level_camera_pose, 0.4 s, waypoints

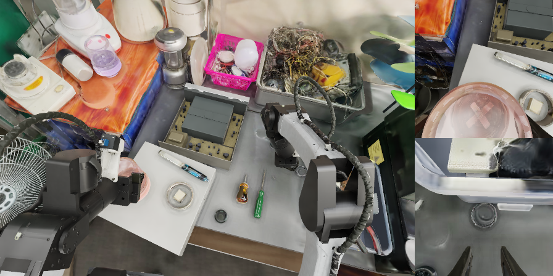R 287 652 283, 50 85 -14, -21 -4 -98, 35. L -202 499 186, 8 76 65, 99 0 -13, 80. Camera 699, 0 86 51, 100 -1 0
R572663321550585486479496402035 L450625296508576565599500487080

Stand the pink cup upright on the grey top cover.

R574663321553584487479498402035 L450626296507571570600500490039
